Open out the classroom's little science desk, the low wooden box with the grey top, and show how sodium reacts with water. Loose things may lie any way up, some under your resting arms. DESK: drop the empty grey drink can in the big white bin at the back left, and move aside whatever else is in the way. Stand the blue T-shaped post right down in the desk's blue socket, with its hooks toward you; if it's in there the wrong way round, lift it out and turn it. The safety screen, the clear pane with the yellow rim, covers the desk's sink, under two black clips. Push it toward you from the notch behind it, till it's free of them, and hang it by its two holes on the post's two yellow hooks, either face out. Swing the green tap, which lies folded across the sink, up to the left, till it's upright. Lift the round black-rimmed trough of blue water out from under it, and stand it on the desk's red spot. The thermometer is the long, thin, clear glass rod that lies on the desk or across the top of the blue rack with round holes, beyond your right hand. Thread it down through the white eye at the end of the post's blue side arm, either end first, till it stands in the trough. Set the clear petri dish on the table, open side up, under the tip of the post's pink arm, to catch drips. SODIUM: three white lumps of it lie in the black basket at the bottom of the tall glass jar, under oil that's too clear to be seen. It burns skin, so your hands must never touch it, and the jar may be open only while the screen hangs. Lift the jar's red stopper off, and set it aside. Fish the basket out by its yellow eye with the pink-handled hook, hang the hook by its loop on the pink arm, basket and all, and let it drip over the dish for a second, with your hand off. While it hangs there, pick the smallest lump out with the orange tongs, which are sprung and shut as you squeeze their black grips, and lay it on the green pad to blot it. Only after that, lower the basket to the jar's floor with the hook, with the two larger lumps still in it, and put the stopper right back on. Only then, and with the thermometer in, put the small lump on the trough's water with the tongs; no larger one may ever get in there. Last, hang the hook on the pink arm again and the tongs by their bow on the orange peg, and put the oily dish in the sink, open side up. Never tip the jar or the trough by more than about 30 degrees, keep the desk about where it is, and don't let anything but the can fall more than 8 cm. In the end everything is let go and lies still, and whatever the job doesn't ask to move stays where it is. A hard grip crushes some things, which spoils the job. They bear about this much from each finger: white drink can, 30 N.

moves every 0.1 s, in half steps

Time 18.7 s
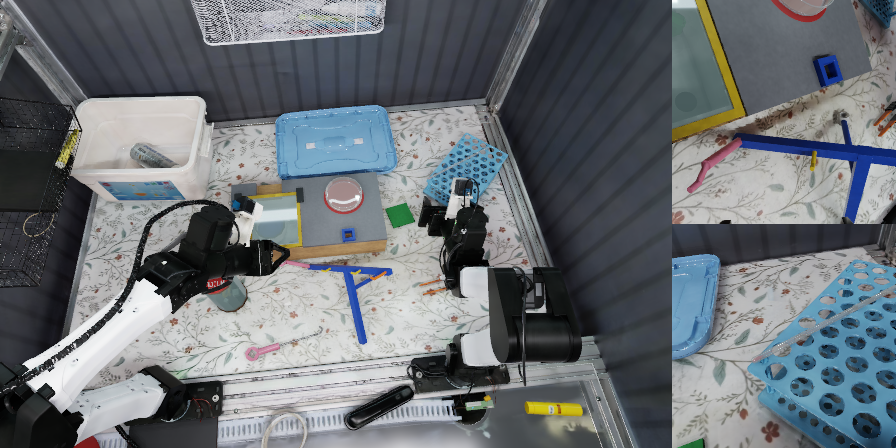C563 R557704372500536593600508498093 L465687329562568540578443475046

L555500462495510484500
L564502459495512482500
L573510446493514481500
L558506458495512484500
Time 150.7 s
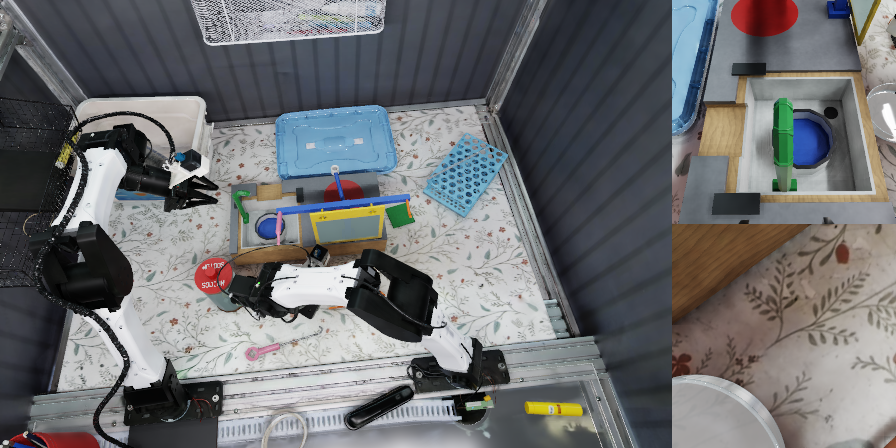C563 R478724322526587543586500448020 L427682362581558507509500400030

hold
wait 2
R506474495498500496500 L496490498502488496500
R511448491498498494500 L494478496507476493500
R499434490500490498500 L490460477509464491500
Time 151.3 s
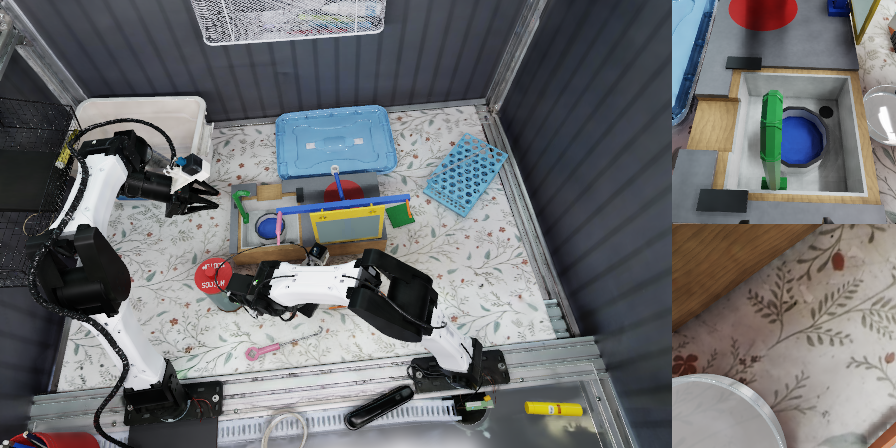C563 R478721322527586542586498448020 L427684359581558510514497401030

R489430489502480502500 L484436471515456489500
R479442484504464506500 L483426463515452487500
R471458484504450506500 L483428459513452485500
R475474482506444504500 L483438457509452485500
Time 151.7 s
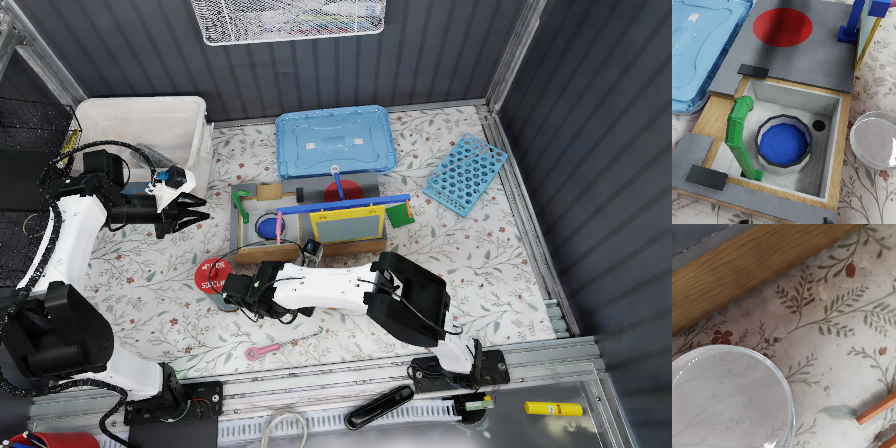C563 R476714320519587546592500461020 L425675348579554531537499407030

R479486482506440502500 L484442455507452485500
R477488482506440502500 L484444453507452485500
R473486482506440504500 L482446450507452485500
R469482481505440506520 L482450454507456487500
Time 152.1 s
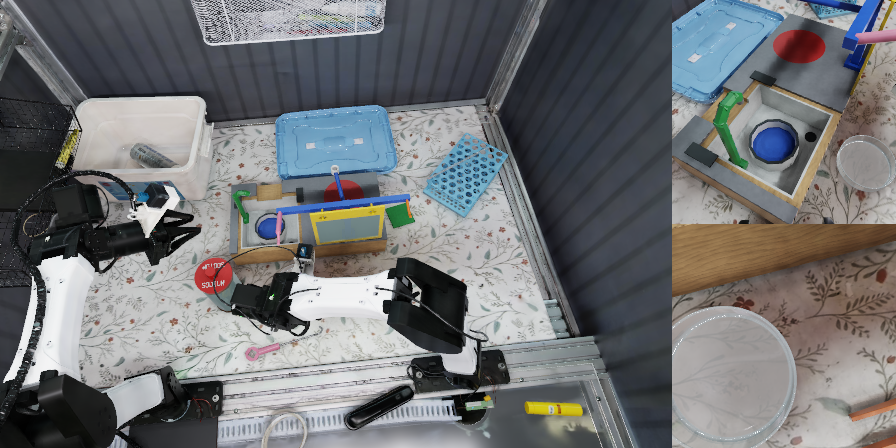C563 R476713317508587549599498488024 L424667336573548549557498418030

R470484479507440509520 L479454458507458491500
R470484477505438508511 L482464470508468495500
R470484475505438508500 L482472478510474499500
R466484475503438508500 L482486497508482503500
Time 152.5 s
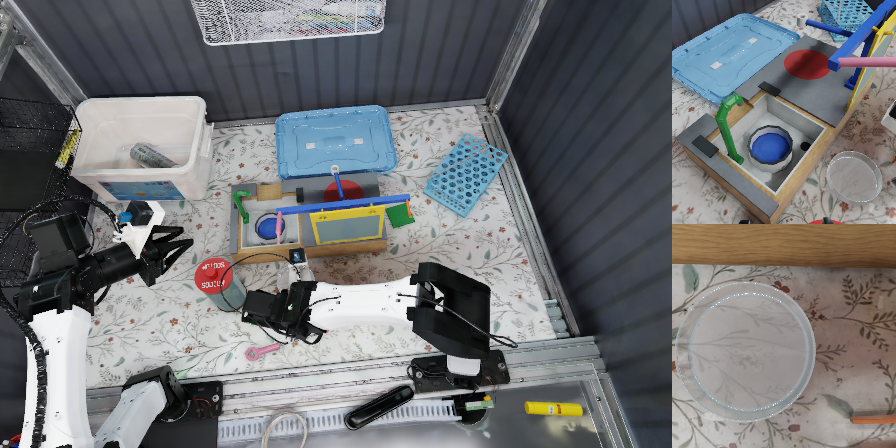C563 R475712314495586551599497515040 L424661327568542560568497426030

R464486471501438510500 L481494511506486504500
R463488467499436510500 L482498519504490504500
R463488463499436510500 L482498519505492506500
R463486463499436512500 L484498519505492506500
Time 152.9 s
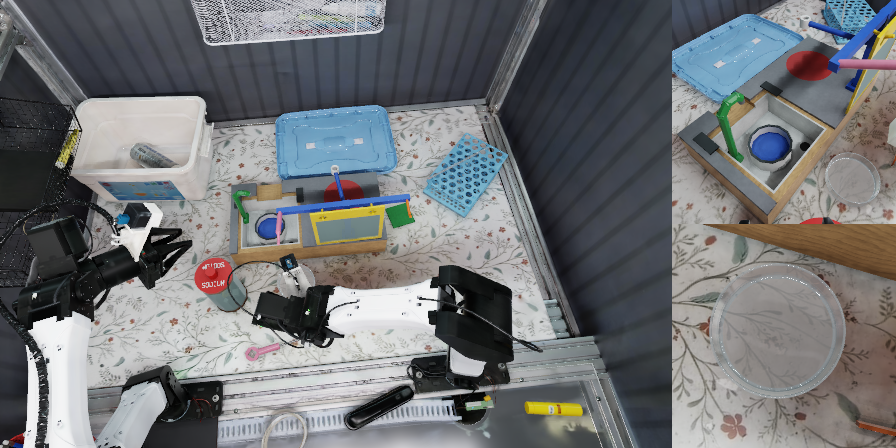C563 R474711311482586548591496541040 L424661327567542562569496428030

R463486461499436512500 L484498519505492506500
R463486461499436512500 L487498517505494506500
R461484461499434514500 L489498511504496504500
R461484461499434514500 L493500507
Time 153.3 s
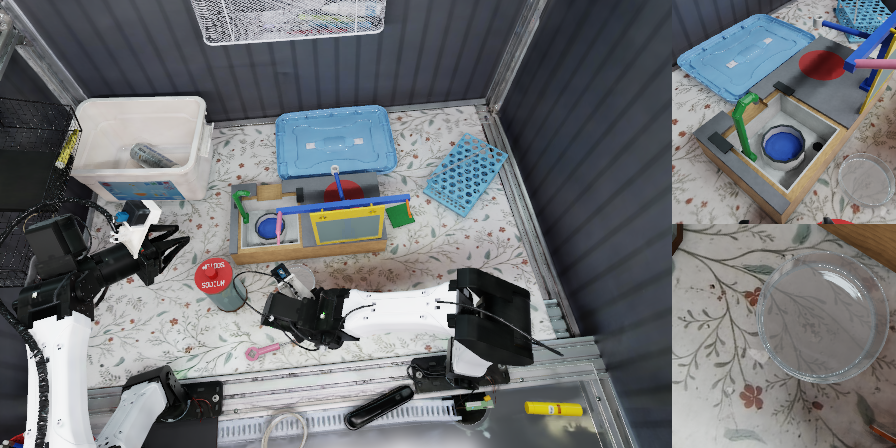C563 R473711307471587540577496564040 L422661329564543564571499430030

R463482461499434514500 L498500504
R463480463499436516500
R463480463499436516500
R467482463499436516500
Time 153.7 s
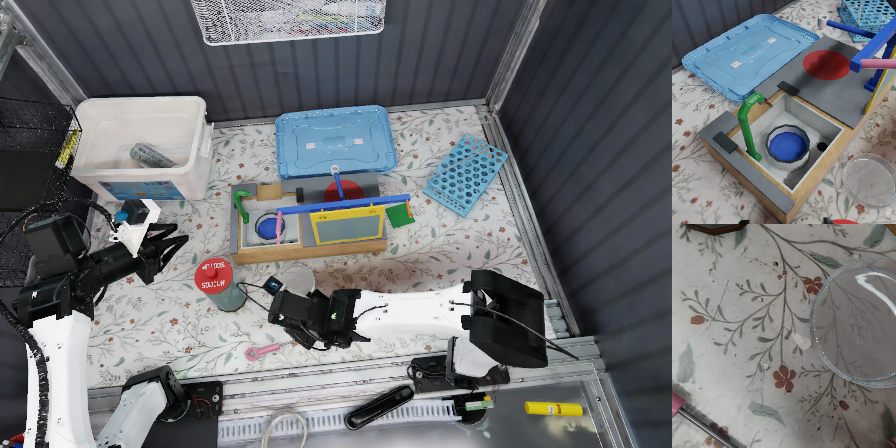C563 R472711303462588529556497583040 L421661329563543565572500430030

R467480463499434516500
R467480461499434516500
R467478461499434518500
R467478461499434518500
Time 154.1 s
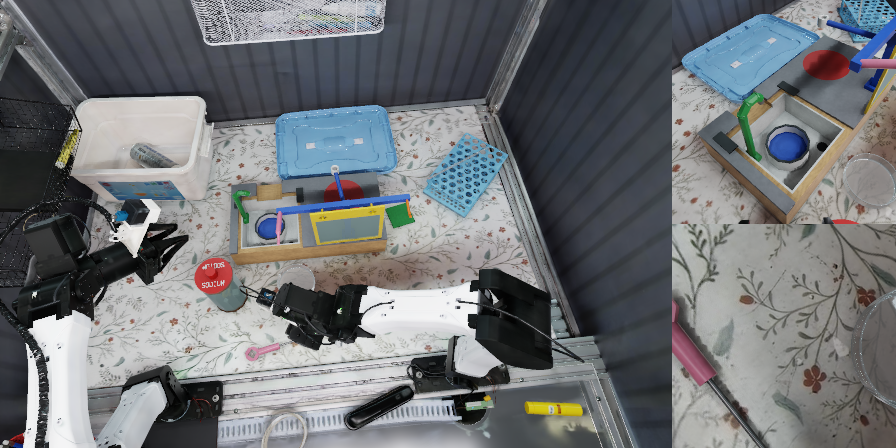C563 R471710299456588517532498595040 L421661329563543565572500430030

R471478460499434518500
R471476460499434518500
R471474458499434518500
R473474460497436518500
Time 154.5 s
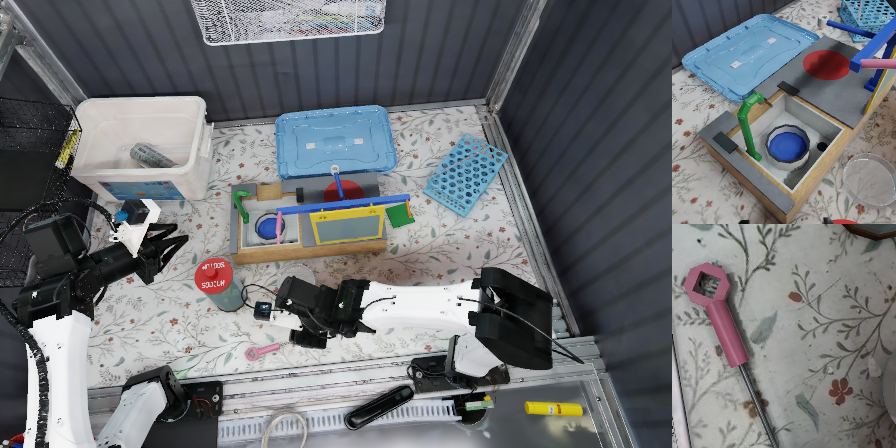C563 R470710296453588504506498600040 L421661329563543565572500430030

R473472462497438516500
R473472468497450518500
R470474470497452516500
R472480470495452514500
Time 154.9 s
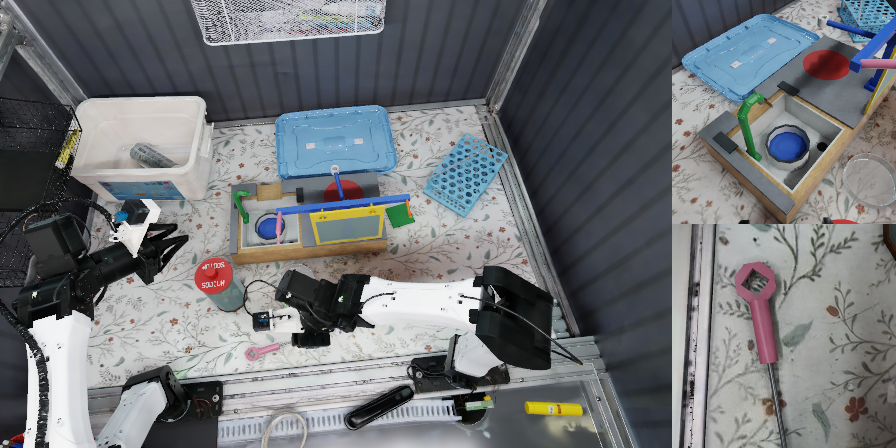C563 R469709293452587494484499599040 L421661329563543565572500430030

R470480475495460514500
R469480481495468514500
R473482482495478514500
R477484484495484514500
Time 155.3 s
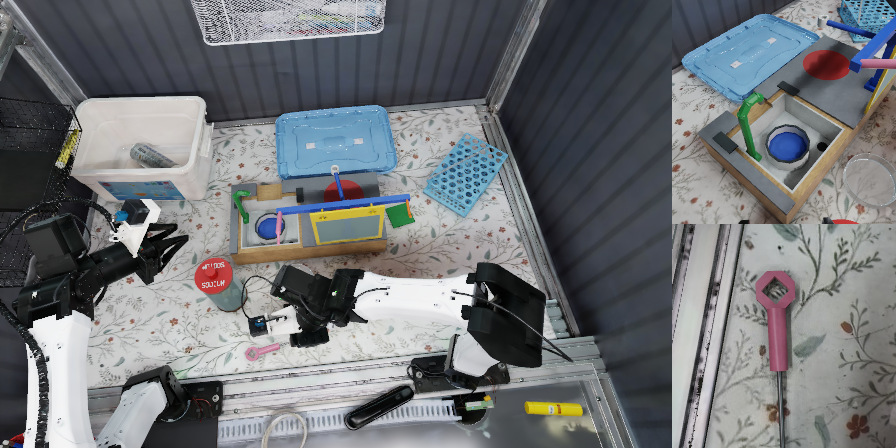C563 R468708292453587489474498596040 L421661329563543565572500430030

R479486484493488513500
R479486486493490513500
R479486486493490513500
R479486488495492512500
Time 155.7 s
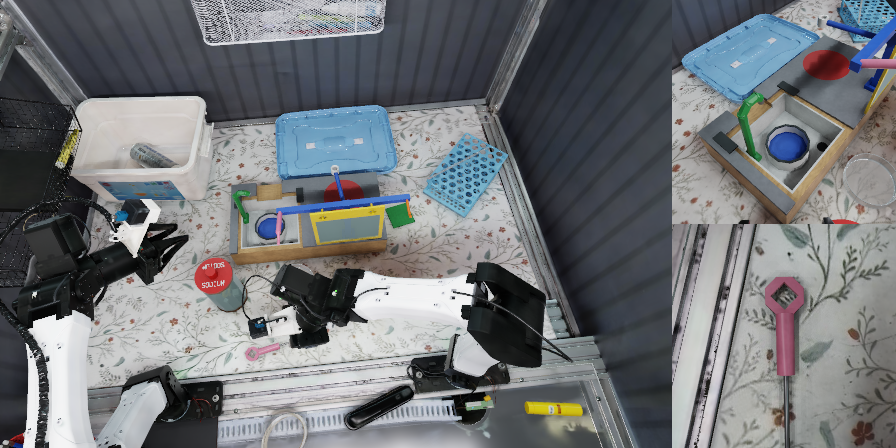C563 R467707291451586485471500596040 L421661329563543565572500430030

R483488493497494510500
R486492497499496508500
R490494499
R494496502
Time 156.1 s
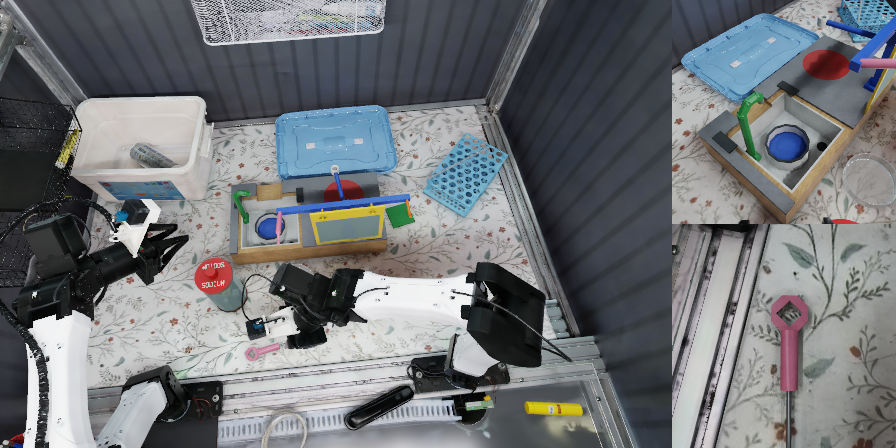C563 R465706290448584483469500595040 L421661329563543565572500430030

hold
hold
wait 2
R480514502502504502500
R460530503501504508500
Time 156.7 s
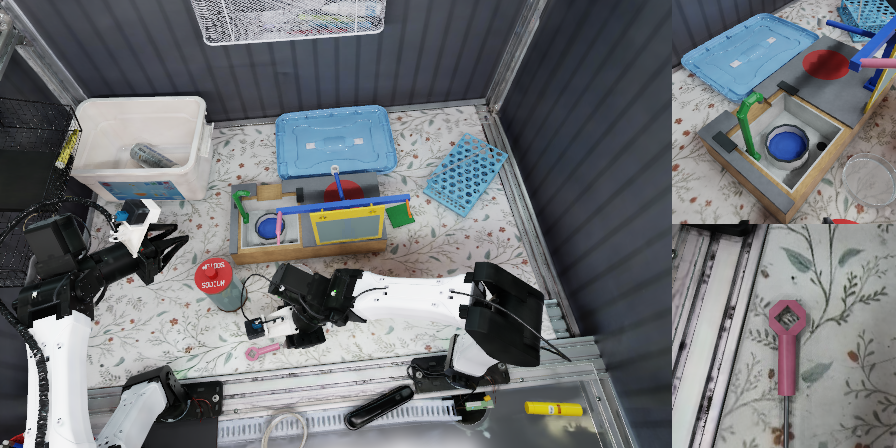C563 R464707291448584483469499595040 L421661329563543565572500430030

R452548500502504506500
R454556496502504504500
R471540492
R479536492
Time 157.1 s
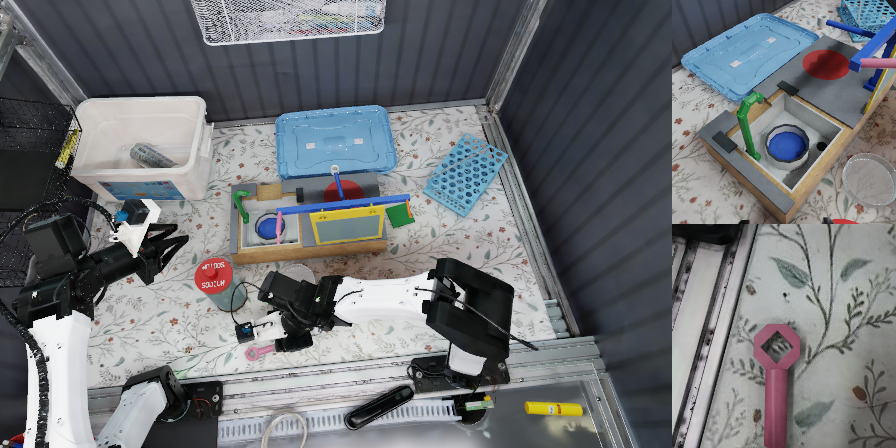C563 R458715290446583483468499595040 L421661329563543565572500430030

R482534495502506500500
R490534495
R495538494502504494500
R494532496
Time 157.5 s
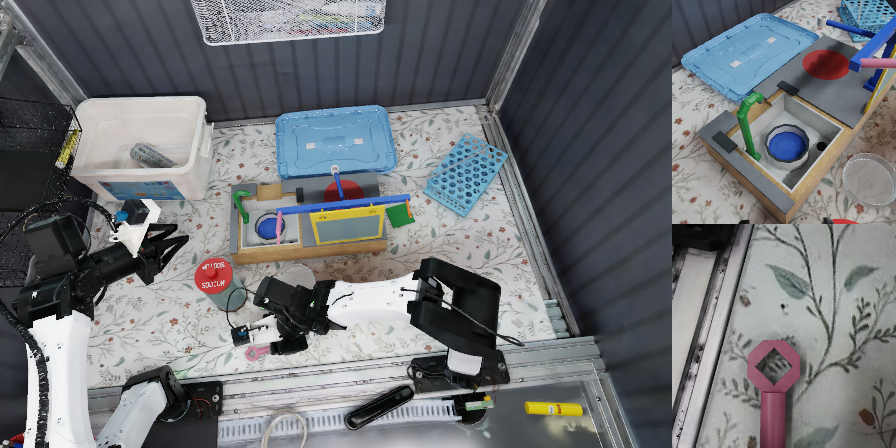C563 R455719289446582483469499595040 L421661329563543565572500430030

R494530496
R496524496
R498522498
R500522496500504496500
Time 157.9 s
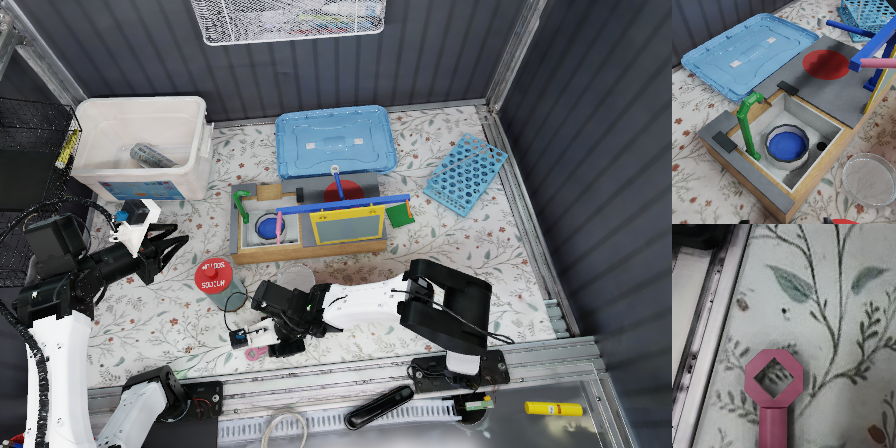C563 R453721289446582483469499595040 L421661329563543565572500430030

R502526496500504494500
R504528494501504492500
R502522494500502494500
R500514496
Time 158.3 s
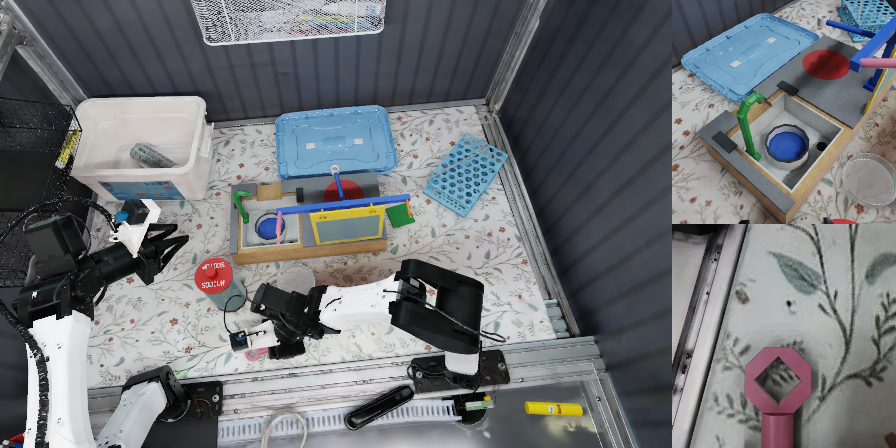C563 R454725288448584482469501595040 L421661329563543565572500430030

R500508498
hold
hold
hold
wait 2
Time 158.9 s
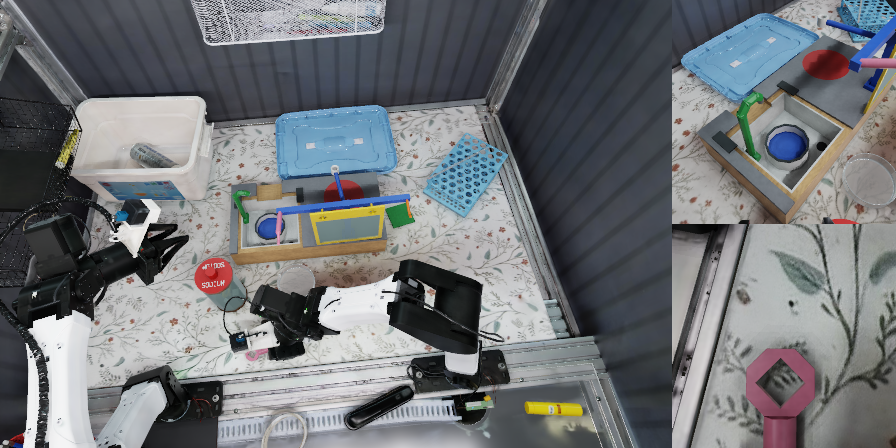C563 R454725288448584482469501595040 L421661329563543565572500430030

hold
R502502502502502500460
R502502502502502500460
R502502500500502500483
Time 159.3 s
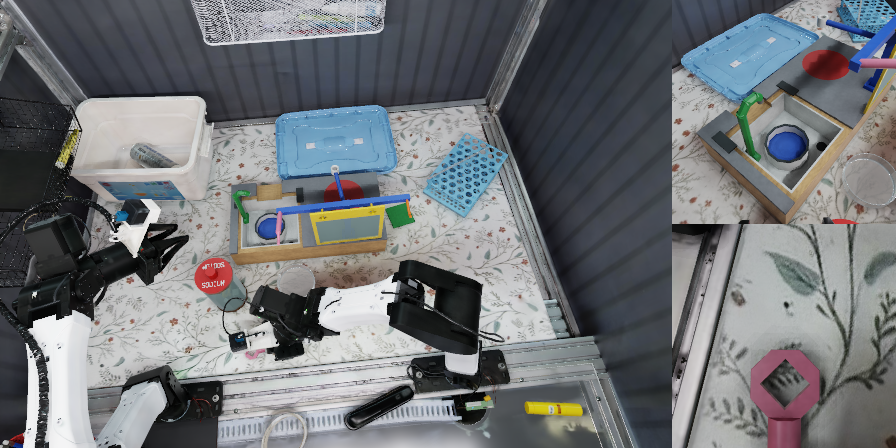C563 R453725288448584484470500595014 L421661329563543565572500430030

R504502498500500500487
R504502498500500498487
R504502498500500498487
R506502498
R504502498
R504502498
R504502498
R504502498
R504502498
R504502498
R504502498
R504502498
R504502500
R504502500
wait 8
R510484501498504496490
R516468503499510490490
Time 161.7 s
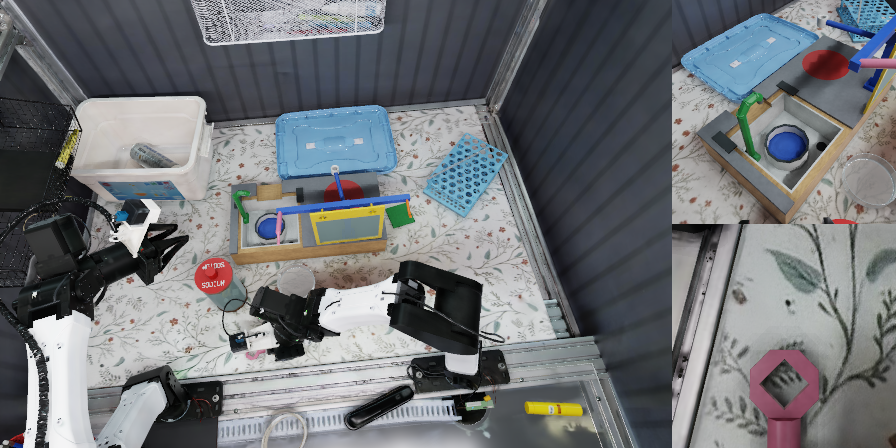C563 R454725288450585484471500596014 L421661329563543565572500430030

R494448502499526492490
R460426503502540498490
R420414498503548508490
R402414496505554512490
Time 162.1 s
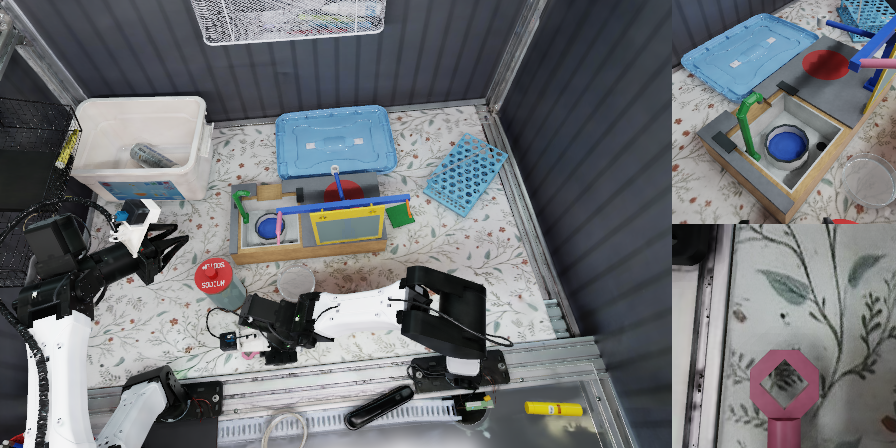C563 R451718286451587492486501599014 L421661329563543565572500430030

R426440502503544510490
R425466512504544506490
R422484520502546502490
R428486518502536502490
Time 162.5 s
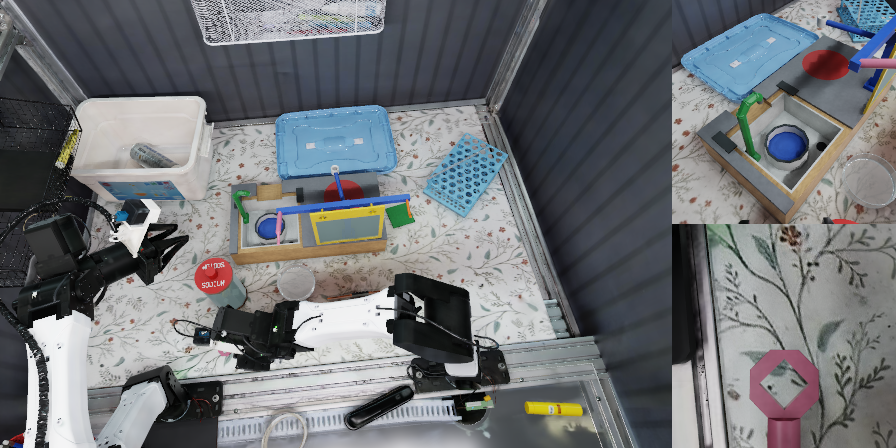C563 R440714285450586503505499600014 L421661329563543565572500430030

R422484524502534506490
R419488532501534508490
R419490532501532508490
R419498534501530508490
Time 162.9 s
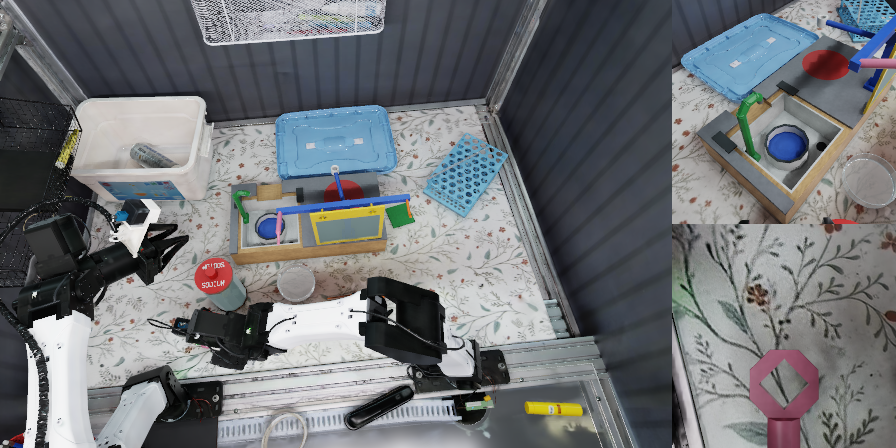C563 R430715289451586510519499598014 L421661329563543565572500430030

R423500538502530506490
R421498540503528508490
R424498542504528506490
R434498541504526506490
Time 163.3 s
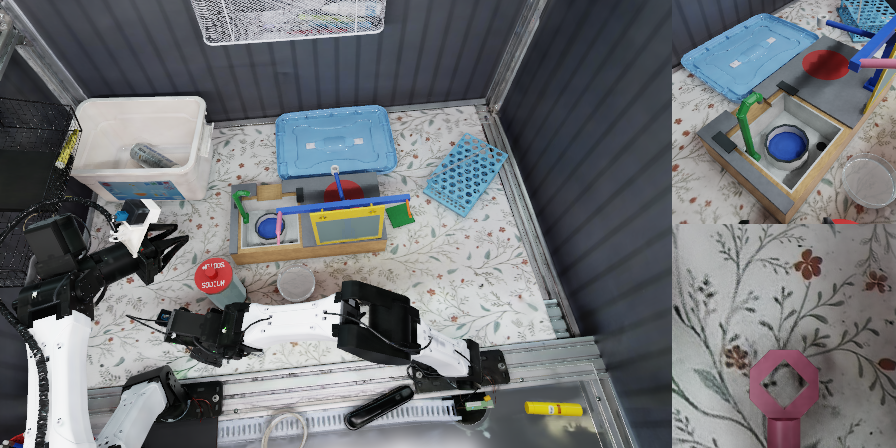C563 R421717292452586515529499596014 L421661329563543565572500430030

R439496539504524506490
R445494536503522508490
R445494534503518510490
R456504529503514512490
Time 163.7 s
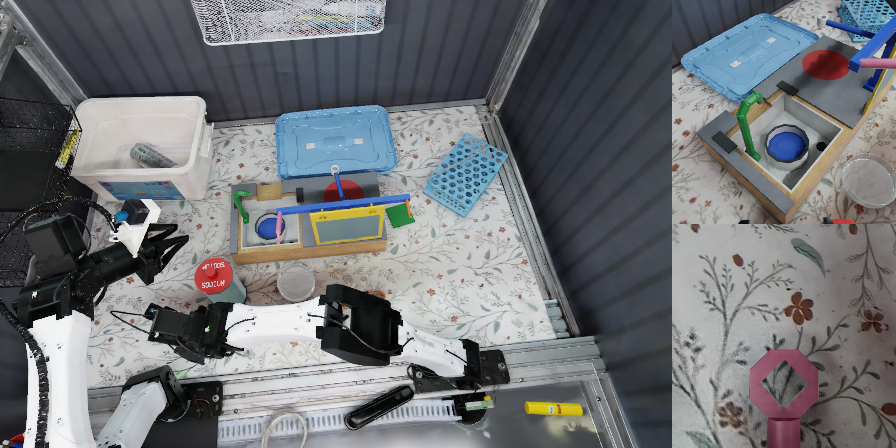C563 R413719294452586519537500593014 L421661329563543565572500430030

R464510525503510510490
R470512522503508510490
R466508519505508512490
R466502519505506512490
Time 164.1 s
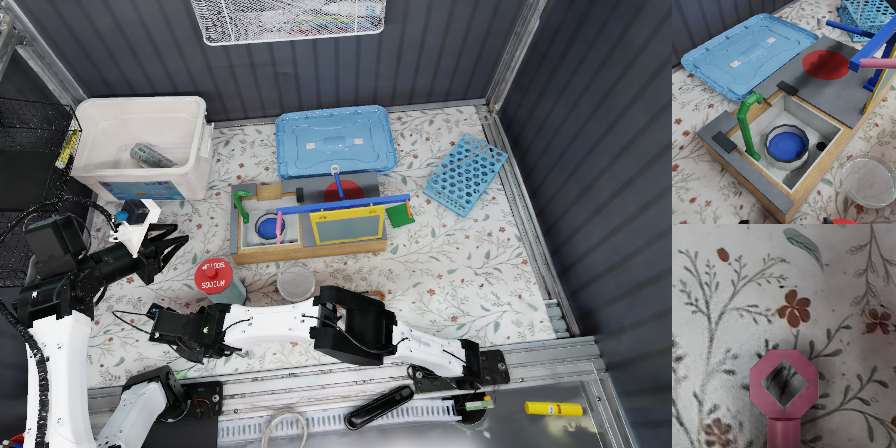C563 R413723295454586520539499592014 L421661329563543565572500430030

R470502520505506512490
R474502518503504510490
R477504516503504510490
R479506516503504508490
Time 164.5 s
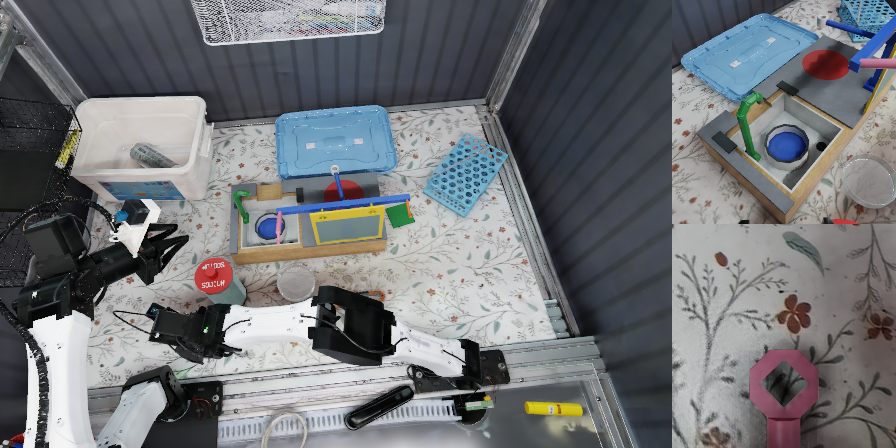C563 R412723295453586520539500592014 L421661329563543565572500430030

R481508514503504508490
R481506514503504508490
R481504514503504508490
R479500516503504508490
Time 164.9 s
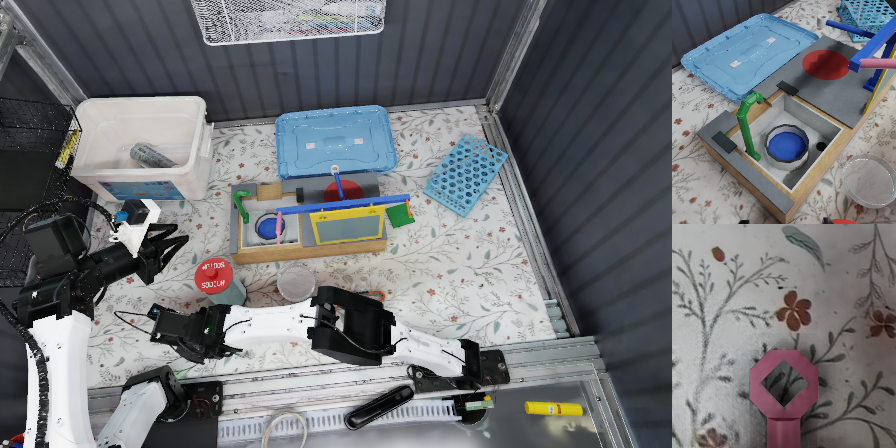C563 R412724295453586520539500592014 L421661329563543565572500430030

R479500514503504508490
R481498514503504508490
R483492511504504506490
R487490507502502506490
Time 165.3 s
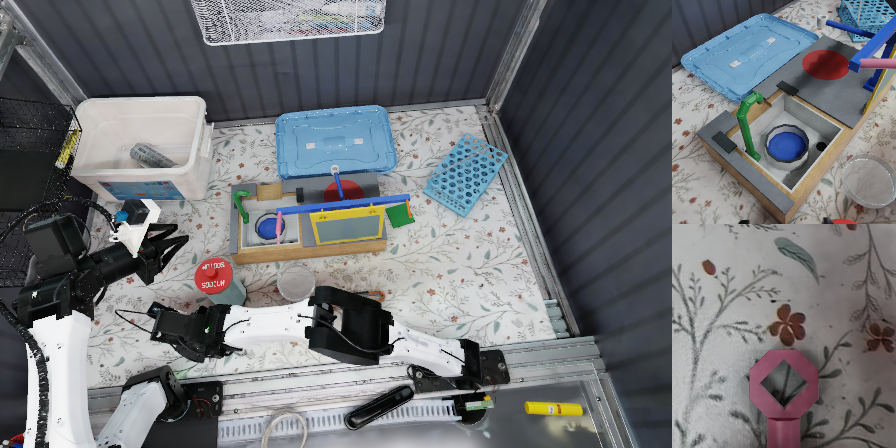C563 R411725297451585522540499592014 L421661329563543565572500430030

R492490503502502504527
R496492502500500502527
R498492502500500502521
R498494500
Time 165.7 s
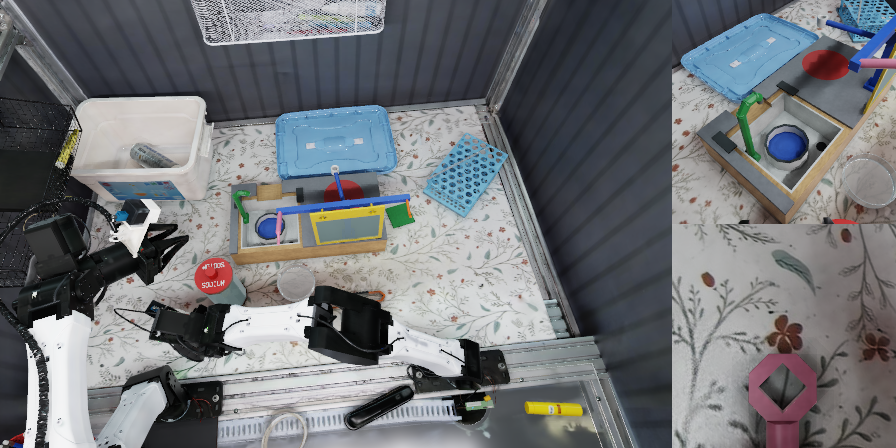C563 R410725297451584523541500591040 L421661329563543565572500430030

R500496498
R500496498
R500496498
R500496498
R500496498
R500496498
R500496498
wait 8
R514476495500500496500 L500482506498500498500
R527454492500502494500 L499468512494498498500
R536426497504504494500 L498438524
R542400505508508499500 L496416530
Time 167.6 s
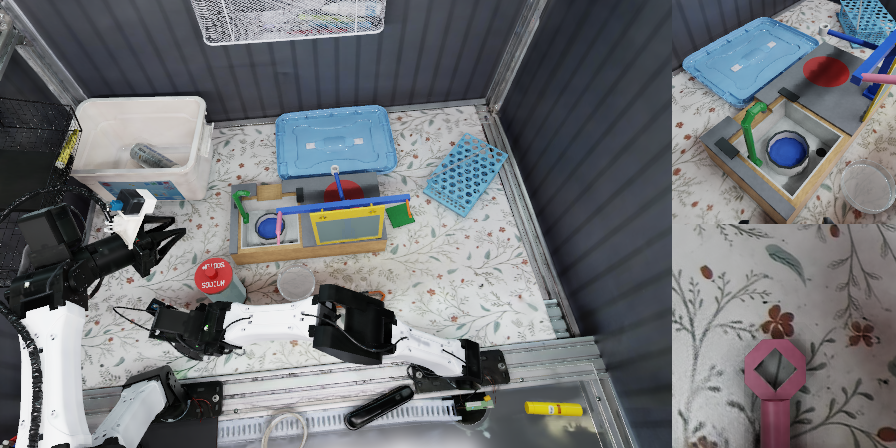C563 R412720298452585523542499591040 L421655332564543564572498430030

R559384511524516500500 L495412532
R579386512536524497500 L495420532
R588408507539524491500 L496442526496498502500
R584424505539520489500 L496458520498498502500
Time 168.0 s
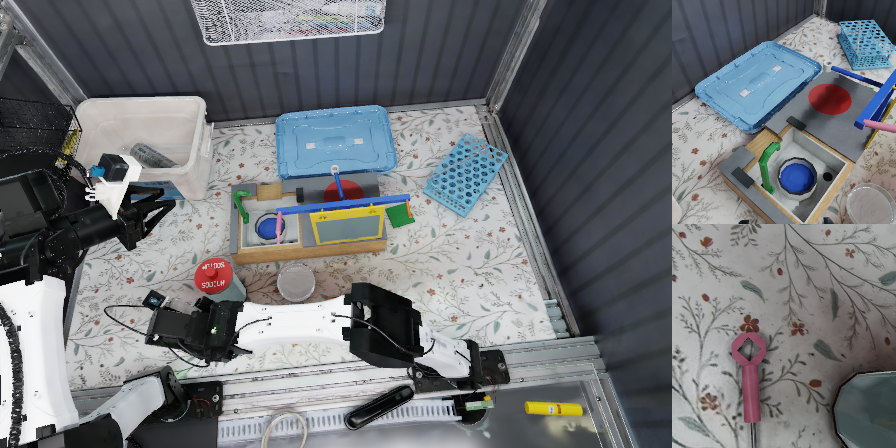C563 R420700298451579538548489587040 L421642338565541564571499429030

R582436509537518489500 L495468516500496504500
R567462515529514488500 L495480510
R562456525527506486500 L495486508
R562448533527500484500 L494496505
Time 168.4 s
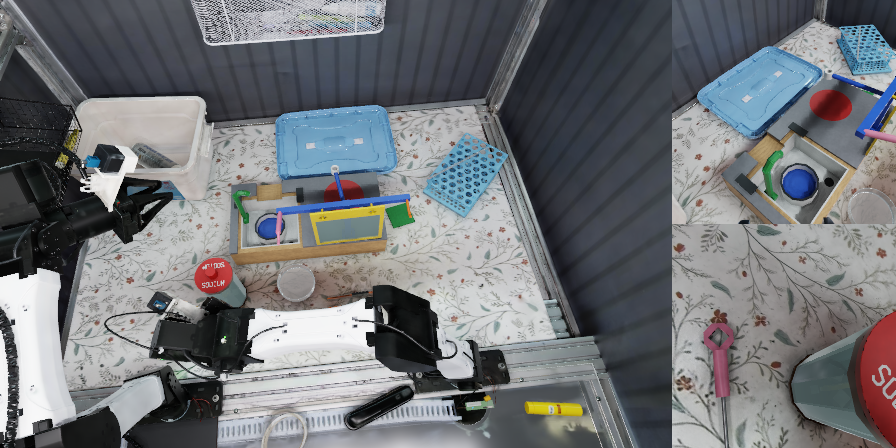C563 R427692299455575549551478583040 L421639339565541564571500429030

R562446533528494482500 L494498505
R558446553524486480482 L494498505
R551452568522480478482 L494496505
R544468572518480477490 L496496504
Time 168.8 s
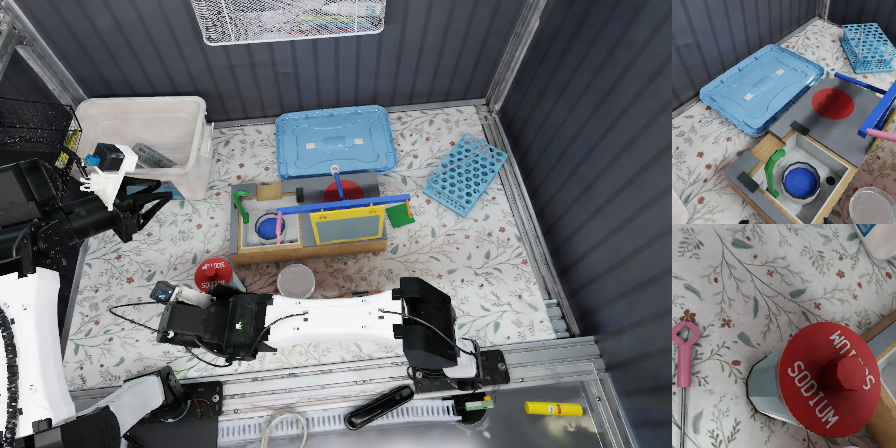C563 R433681306454572553545467583023 L421639339564542565571500430030

R538480573512476475500 L498498504
R531486567508472475500
R524490554506472478500
R516478553501472488500
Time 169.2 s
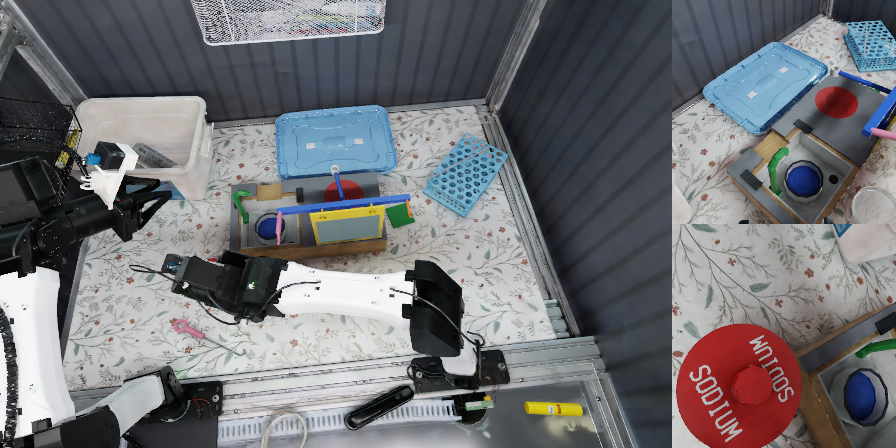C563 R437680318457574551534461585022 L420639339563543565572500431030

R511464561498474498500
R509456563496478504500
R511456565491482511500
R511462563485484517500
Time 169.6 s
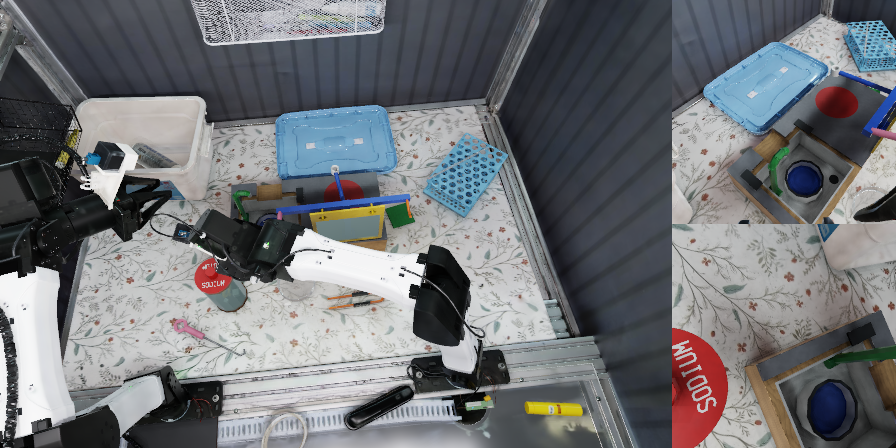C563 R440677331454576545529465589022 L420639339562543565572500431030

R505472537489486515500
R509474539485492511500
R514474545483498507500
R516474545482500501500
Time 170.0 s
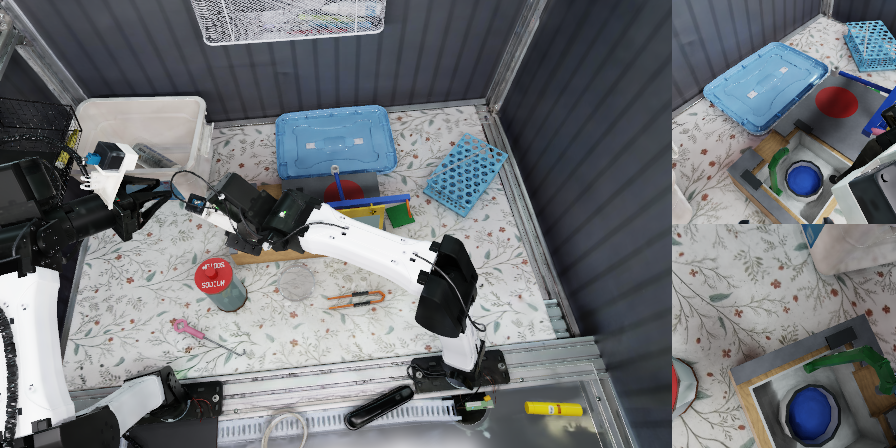C563 R443671340448575541531473591022 L420639339562543565572500431030

R520492546481504492500
R516520553479502488500
R509538557477498486500
R505542537481494488500
